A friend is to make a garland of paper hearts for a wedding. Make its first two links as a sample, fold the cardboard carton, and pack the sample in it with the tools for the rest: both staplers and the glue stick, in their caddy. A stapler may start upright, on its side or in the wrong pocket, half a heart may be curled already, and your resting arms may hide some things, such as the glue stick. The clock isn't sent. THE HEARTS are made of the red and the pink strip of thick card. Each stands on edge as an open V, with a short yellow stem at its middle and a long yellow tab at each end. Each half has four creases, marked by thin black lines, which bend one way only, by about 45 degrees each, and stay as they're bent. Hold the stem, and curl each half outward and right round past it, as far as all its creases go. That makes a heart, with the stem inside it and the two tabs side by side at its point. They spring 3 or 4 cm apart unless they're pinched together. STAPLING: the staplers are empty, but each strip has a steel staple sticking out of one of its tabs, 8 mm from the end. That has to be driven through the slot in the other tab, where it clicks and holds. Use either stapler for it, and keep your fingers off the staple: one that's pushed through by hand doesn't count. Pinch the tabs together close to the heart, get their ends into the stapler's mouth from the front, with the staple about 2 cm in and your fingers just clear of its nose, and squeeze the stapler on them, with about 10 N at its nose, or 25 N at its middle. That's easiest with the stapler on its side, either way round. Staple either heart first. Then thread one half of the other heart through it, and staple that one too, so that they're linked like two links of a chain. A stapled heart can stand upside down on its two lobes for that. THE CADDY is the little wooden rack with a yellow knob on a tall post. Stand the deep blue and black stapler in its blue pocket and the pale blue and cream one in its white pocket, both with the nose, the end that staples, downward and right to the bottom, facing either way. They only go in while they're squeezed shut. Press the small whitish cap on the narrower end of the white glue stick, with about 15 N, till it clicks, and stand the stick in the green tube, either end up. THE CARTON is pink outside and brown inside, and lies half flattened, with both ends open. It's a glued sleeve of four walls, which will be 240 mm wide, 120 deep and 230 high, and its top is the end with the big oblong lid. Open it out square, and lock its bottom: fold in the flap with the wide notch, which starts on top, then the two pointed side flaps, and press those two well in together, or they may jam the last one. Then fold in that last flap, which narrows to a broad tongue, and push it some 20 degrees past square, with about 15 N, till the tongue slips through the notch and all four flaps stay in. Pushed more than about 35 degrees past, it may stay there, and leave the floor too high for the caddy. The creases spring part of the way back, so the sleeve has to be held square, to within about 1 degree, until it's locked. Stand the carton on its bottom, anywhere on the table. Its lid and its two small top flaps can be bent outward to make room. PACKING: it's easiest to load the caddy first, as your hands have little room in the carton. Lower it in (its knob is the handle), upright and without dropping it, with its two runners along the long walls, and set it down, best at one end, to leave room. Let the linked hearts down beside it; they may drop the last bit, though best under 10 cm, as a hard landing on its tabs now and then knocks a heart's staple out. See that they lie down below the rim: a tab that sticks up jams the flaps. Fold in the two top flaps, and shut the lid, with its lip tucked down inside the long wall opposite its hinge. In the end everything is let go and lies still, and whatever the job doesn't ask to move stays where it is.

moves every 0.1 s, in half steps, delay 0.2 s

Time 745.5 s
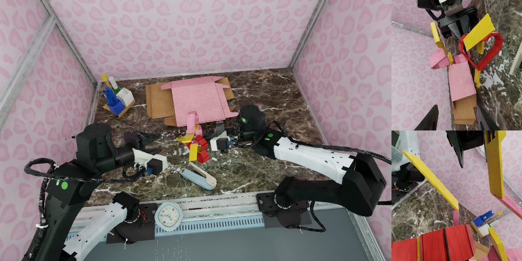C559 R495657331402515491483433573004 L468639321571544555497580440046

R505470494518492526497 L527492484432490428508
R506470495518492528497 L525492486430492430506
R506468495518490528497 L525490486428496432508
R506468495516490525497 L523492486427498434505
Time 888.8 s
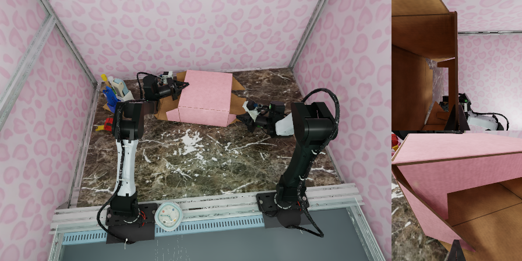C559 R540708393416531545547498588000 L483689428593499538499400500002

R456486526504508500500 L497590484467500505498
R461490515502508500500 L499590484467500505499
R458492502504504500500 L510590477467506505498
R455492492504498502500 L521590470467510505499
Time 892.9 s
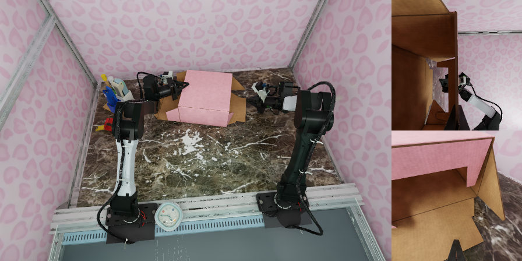C559 R557708418419538545548498588000 L483689428593499538499400500002

R503486512 L499530492490500503498
R503488512 L499530492490500503499
R503486512 L499530492490500503499
R503486512 L499530492490500503498
R503486512 L499530492490500503499
R503486512 L499530492490500503499
R503486512 L499530492490500503499
R503488510 L499530492490500503499
R503492508 L499530492490500503499
R502496504 L499530492490500503499
R502498502 L499530492490500503499
R502498502 L499530492490500503499
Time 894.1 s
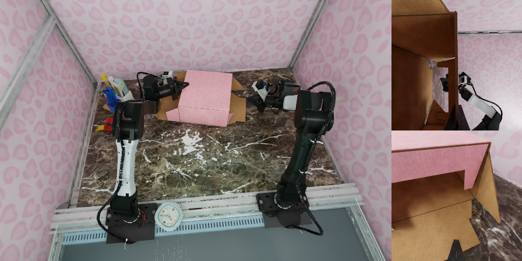C559 R557707419419538546548497588000 L483689428593499538499400500002

L499530492490500503499
L499530492490500503499
L499530492490500503499
L499530492490500503499
R514498529500502496500 L499530492490500503499
R525498556498504496500 L499530492490500503499
R536498575497504494500 L499530492490500503499
R526508548494504495500 L499530492490500503499
R518514544489508493500 L499530492490500503499
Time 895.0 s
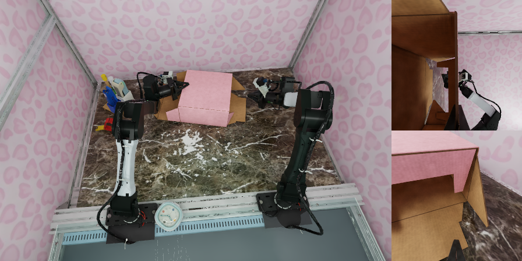C559 R559705426420537547549494587000 L483689428593499538499400500002

R512518551487510493500 L499530492490500503499
R510514567489514491500 L499530492490500503499
R498514570489516489500 L499546492484500503499
R484516565485520491500 L499562490478500504499
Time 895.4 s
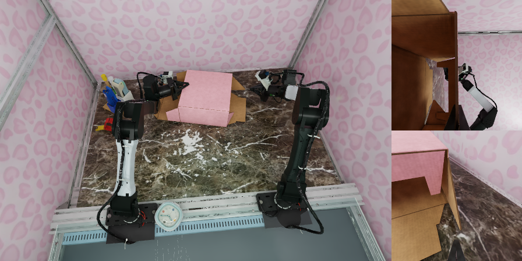C559 R563704436422539549550494586000 L483689428593499538499400500002

R461530535480514494500 L497578486472500504499
R442544503480508498500 L497592484467500505499
R438520475488496503500 L497592484467500505499
R443492461499488506500 L497590486467500505499
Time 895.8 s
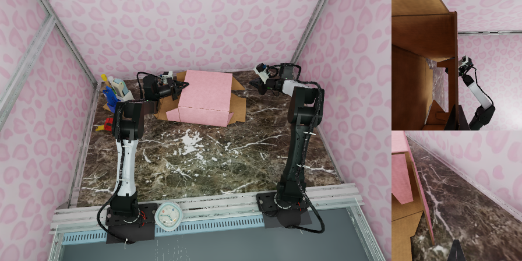C559 R562705445426543552555494583000 L483689428593499538499400500002

R462478471506490505500 L497590486467500505499
R465484463507482511500 L497590484467500505499
R460490452509472515500 L497590484467500505499
R460496452509470515500 L497590484467500505499
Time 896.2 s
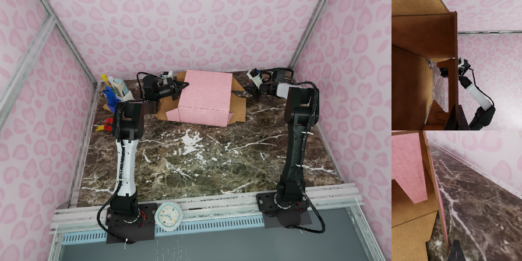C559 R555711441423544546552501586000 L483689428593499538499400500002

R447482457515462517500 L497590484467500505499
R435472464519456518500 L497590484467500505499
R412478470513460515500 L497590484467500505499
R392486475507466513500 L497590484467500505498
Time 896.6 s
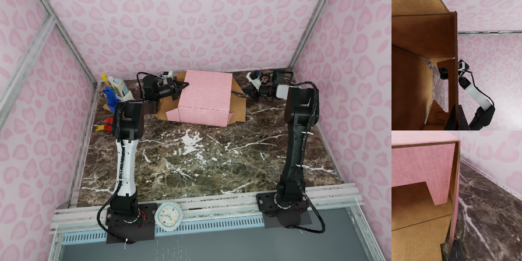C559 R552709436415536538540498591000 L483689428593499538499400500002

R395496479501476508500 L497590484467500505498
R411498488497484506500 L497590484467500505499
R428496492499488506500 L510590477467506505499
R433492490499488506500 L521590470468510503499
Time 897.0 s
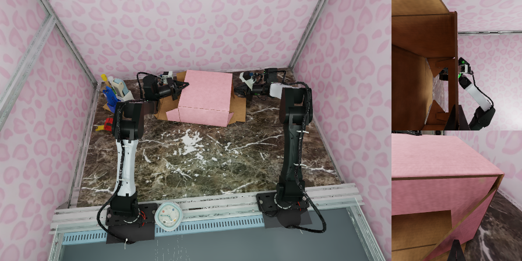C559 R540707435409531528527494596000 L483689428593499538499400500002

R434502478495486506500 L529590464468512503498
R435512466491486507500 L536588459467516505499
R441512467492486505500 L535588461467516505498
R447512467492488505500 L533588461467514505499
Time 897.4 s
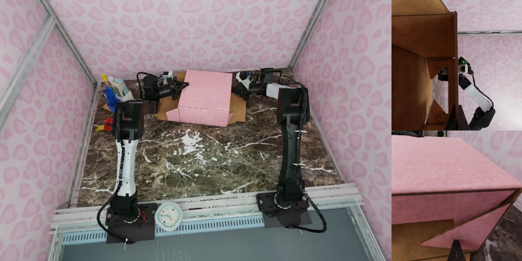C559 R536707435408530526526494596000 L483689428593499538499400500002

R460516472492490503500 L521588470467508505499
R470518477490494503500 L508590479467504505498
R486510475492496501500 L505560484478504504499
R501500470492498499500 L505530488486504503498
R505496470494498499500 L505520490490502503499
R520478474498500498500 L502492496498502502498
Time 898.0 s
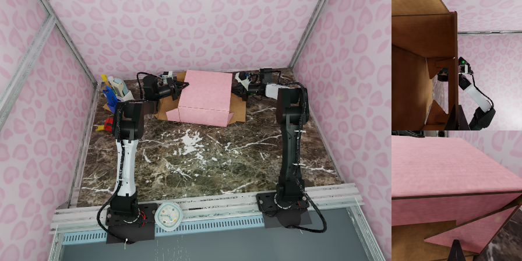C559 R536708434408530526525496597000 L483689428593499538499400500002

R532458479504502498500 L500462502506500501498
R532448481506502499500 L500454504510500501498
R548450474506506499500 L500486498502500502498
R560460461504508496500 L499516494494500501499
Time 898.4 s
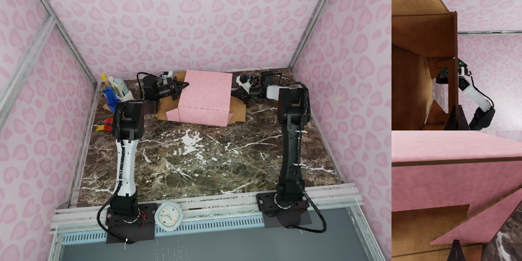C559 R538710431408532525526499597000 L483689428593499538499400500002

R558470455502508496500 L499532492490500503498
R564474453502510496500 L499530492490500503498
R565474449504510496500 L499530492490500503498
R554476450504508498500 L499530492490500503498
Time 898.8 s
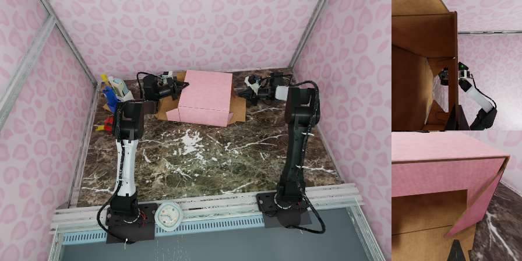C559 R548708427410533530531498595000 L483689428593499538499400500002

R553474444504510498500 L499530492490500503499
R545474442506510501500 L499530492490500503499
R537474439506510501500 L499530492490500503499
R526472458508506501500 L499530492490500503499
